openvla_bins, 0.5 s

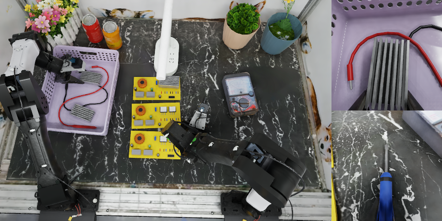R 119 39 929, 24 -45 86, 94 32 -9, 17. L -331 -135 978, 66 28 70, -10 95 -29, 46. Camera 895, 2 -35 -94

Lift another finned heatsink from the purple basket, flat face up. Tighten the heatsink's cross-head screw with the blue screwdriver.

127 126 124 130 126 129 0 128 123 119 133 128 129 7
